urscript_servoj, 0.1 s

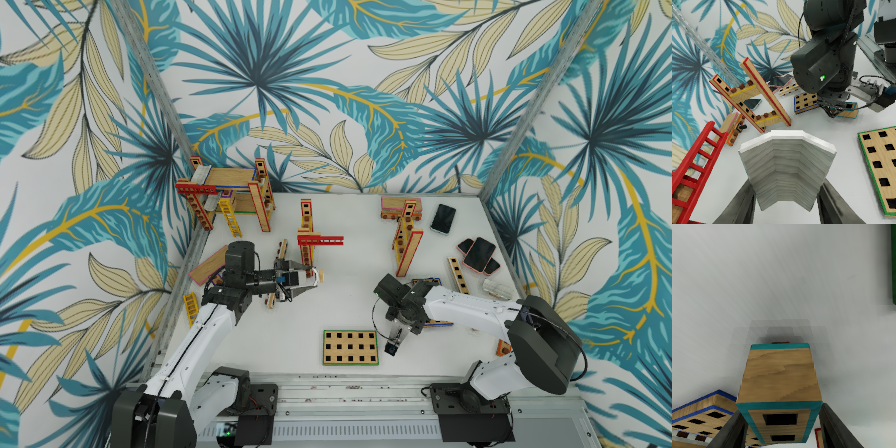R joints 46 86 47 -45 16 -104, 206 -157 36, 23 -13 -96, 50 87 1, 52. L joints -9 60 39 -11 63 59, 239 115 235, 24 -94 -25, -88 -10 -46, 43. Camera -114 65 896, 62 -2 -78, -1 -100 2
servoj([0.8060, 1.5057, 0.8118, -0.7937, 0.2808, -1.8227]) # right
rq_move(112) # right
servoj([-0.1637, 1.0390, 0.6730, -0.1952, 1.0966, 1.0237]) # left
rq_move(137) # left

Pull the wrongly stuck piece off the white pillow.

servoj([0.8094, 1.5057, 0.8168, -0.8035, 0.2802, -1.8208]) # right
rq_move(111) # right
rq_move(255) # left
